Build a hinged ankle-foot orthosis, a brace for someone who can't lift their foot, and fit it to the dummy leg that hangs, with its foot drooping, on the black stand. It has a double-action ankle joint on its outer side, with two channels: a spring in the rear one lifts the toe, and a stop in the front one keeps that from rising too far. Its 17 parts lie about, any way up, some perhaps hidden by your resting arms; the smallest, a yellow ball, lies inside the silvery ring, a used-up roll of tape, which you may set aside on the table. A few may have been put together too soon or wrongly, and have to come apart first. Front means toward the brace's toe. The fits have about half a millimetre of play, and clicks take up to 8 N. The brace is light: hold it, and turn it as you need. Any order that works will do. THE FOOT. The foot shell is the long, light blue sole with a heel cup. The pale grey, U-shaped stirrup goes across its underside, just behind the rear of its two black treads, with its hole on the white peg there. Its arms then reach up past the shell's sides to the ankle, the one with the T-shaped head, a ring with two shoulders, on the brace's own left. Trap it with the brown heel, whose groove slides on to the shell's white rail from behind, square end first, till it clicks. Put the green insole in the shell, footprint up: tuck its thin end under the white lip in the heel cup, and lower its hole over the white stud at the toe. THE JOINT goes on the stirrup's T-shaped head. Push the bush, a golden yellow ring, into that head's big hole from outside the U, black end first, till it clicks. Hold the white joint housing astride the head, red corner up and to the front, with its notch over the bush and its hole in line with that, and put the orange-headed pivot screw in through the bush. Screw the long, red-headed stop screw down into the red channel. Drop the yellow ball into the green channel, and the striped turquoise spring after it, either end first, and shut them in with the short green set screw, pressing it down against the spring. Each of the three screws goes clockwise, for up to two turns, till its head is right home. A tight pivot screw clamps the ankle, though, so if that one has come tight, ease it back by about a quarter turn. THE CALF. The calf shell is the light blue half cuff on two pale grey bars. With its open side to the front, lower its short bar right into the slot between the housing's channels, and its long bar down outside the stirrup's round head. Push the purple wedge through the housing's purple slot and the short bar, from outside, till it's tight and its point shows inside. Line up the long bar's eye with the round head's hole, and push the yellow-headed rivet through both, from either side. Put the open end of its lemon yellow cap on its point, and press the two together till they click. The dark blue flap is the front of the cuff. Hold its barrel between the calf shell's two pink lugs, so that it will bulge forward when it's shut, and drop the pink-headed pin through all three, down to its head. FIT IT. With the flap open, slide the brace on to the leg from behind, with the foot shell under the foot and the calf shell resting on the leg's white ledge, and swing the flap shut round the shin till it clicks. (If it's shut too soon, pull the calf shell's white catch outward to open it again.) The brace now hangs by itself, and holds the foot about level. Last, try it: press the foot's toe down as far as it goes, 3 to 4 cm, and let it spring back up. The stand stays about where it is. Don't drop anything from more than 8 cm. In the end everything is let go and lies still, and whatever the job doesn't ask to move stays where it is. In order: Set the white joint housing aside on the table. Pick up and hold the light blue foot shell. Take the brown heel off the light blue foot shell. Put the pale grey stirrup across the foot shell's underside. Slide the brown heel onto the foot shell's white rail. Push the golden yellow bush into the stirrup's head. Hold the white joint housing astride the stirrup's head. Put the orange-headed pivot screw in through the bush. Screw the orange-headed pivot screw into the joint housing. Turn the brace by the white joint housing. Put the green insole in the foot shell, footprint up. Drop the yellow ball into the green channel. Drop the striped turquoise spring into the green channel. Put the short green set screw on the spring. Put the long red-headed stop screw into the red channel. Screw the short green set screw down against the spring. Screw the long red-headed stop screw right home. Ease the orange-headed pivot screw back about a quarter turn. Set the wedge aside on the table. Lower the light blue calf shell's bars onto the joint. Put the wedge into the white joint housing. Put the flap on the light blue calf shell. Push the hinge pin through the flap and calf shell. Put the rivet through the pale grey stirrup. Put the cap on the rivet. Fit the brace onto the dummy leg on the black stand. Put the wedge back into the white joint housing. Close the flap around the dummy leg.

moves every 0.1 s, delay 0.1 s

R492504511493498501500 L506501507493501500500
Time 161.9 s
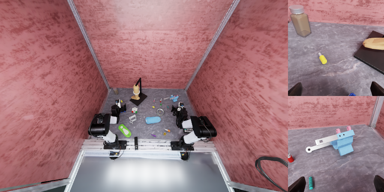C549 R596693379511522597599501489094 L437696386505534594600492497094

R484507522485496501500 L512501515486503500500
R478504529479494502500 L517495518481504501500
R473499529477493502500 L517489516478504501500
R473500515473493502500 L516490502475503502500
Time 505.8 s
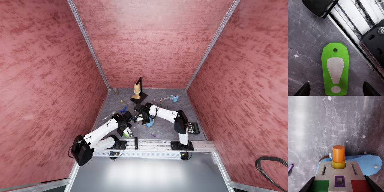C549 R502696334492600503476495597075 L460700310506600494433500426073

R514506496496500492500
R514506497497500492500
R514506498497501492500
R512505498498500493500
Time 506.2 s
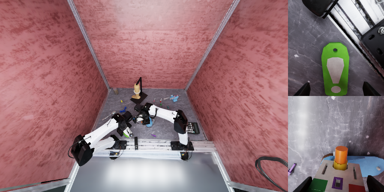C549 R503697334493600501477498597075 L460700310506600494433500426073

R510503499499500494500
R507488499500500496500
R504475500
R502465501
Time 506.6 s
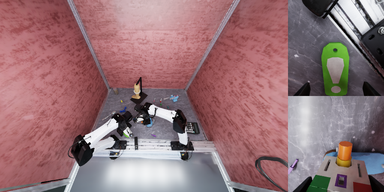C549 R504695333497600499477500597075 L460700310506600494433500426073

R504462499
R507477497
R509491496499500496500
R507502497498500496500
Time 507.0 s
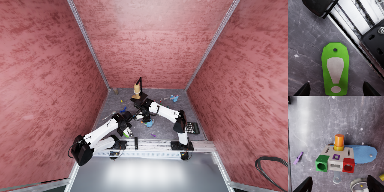C549 R504685334496600500477499597075 L460700310506600494433500426073

R505503498
R502502500
hold
hold
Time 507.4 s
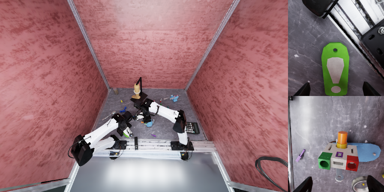C549 R505685333498600499477501597075 L460700310506600494433500426073

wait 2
L498500502499492499500
L496500503499484497500
L495499503499477495500
L495499503499474494500
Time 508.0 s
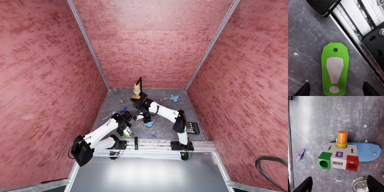C549 R505685333499600499477500597075 L459700310509599494441500419073

L496498504499474494500
L497498504499473494500
L497498504498473494500
L497498504499473494500
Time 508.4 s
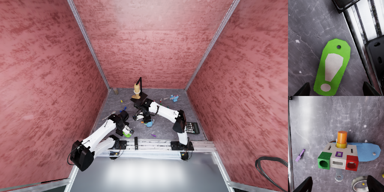C549 R505685333499600499477500597075 L458700311515599496464502407073

L497498504498473493500
L496499504498473493500
L497499504498472493500
L497498504498473493500
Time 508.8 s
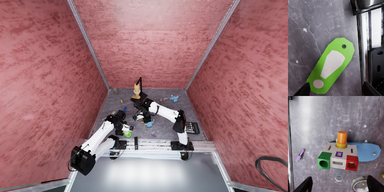C549 R505685333499600499477500597075 L456700312521598500491502400073

L499498504499481495500
L500498503500488497500
L501499502500494498500
L501500502500496499500
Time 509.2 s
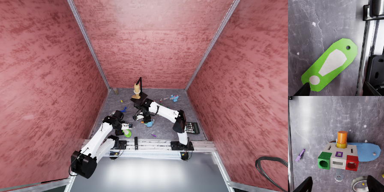C549 R505685333499600499477500597075 L455699312525597503506502400073

L501500502
L501500502
L501500502
L501500502
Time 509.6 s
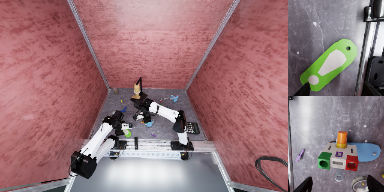C549 R505685333499600499477500597075 L455699312525597503508501400073

L500500502
L500500502
hold
R512504508500503500460
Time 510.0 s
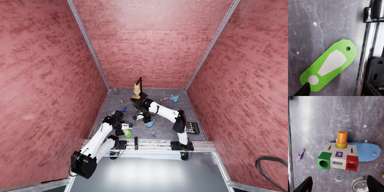C549 R505685333499600499477500597075 L456699312525597503509501400073

R524507517500506500460
R527508517500507500465
R531504518501507502486 L501500500501506501500
R530499517503506504493 L502500500501511502500
